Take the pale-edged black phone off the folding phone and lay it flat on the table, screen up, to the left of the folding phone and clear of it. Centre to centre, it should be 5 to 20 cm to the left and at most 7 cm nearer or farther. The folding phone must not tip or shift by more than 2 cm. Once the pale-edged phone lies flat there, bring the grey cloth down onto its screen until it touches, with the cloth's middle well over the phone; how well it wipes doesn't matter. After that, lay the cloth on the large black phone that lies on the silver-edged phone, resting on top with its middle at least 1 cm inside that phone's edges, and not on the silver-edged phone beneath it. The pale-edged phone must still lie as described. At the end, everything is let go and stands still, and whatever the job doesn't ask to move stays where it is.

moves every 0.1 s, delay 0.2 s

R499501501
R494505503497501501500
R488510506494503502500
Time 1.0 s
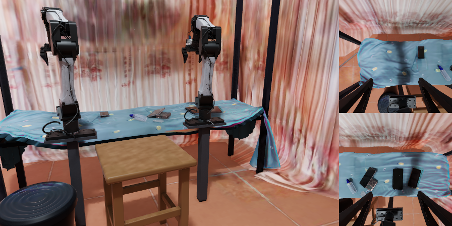C514 R537517618486587547595499530095 L362517559483587546594501533095

R480517509490505503500
R473522511487508504500
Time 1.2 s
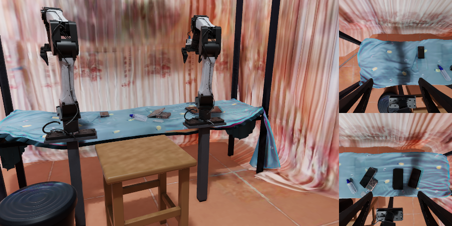C514 R536517619485588546595500531095 L362517559483587546594501533095

R467525510485511504500
R462529508483513503500
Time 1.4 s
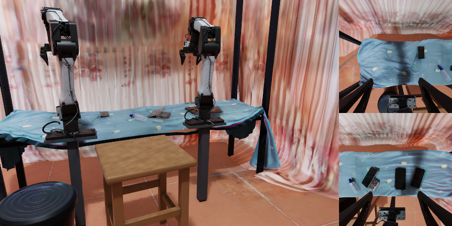C514 R532521620485590541595503530095 L362517559483587546594501533095

R457534505481515501500
R454539501480518498500
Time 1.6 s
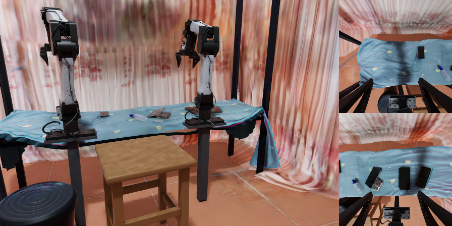C514 R526526622484593534596506527095 L362517559483587546594501533095

R451543496480519495500
R451545490481521491500
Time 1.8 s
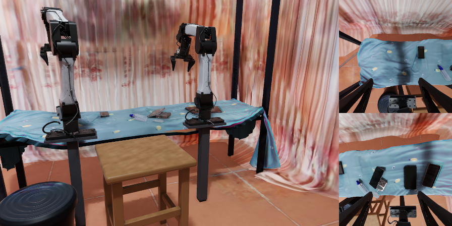C514 R518532624486596525597509522095 L362517559483587546594501533095

R452546486483522489500
R455546481485522486500
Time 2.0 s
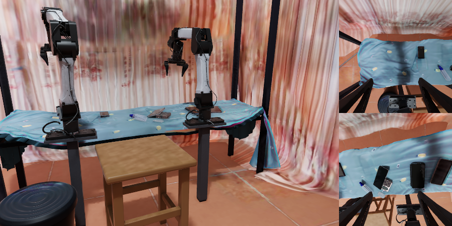C514 R508539624489598516599508515095 L362517559483587546594501533095

R459545476487521484500
R464543473490520482500
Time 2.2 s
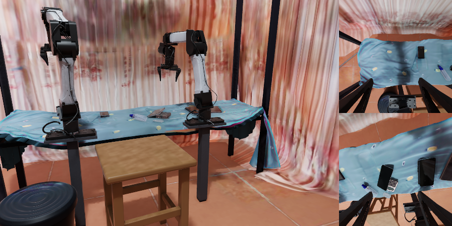C514 R499547622495600508600504507095 L362517559483587546594501533095

R469541470493519481500
R476537470496518481500
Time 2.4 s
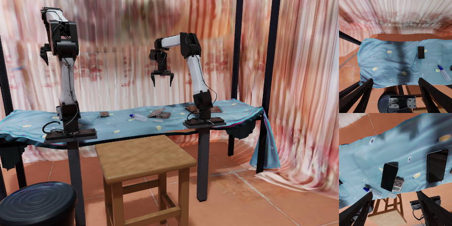C514 R490555618503600501600497500095 L362517559483587546594501533095

R483532472498516482500
R490526476499514483500
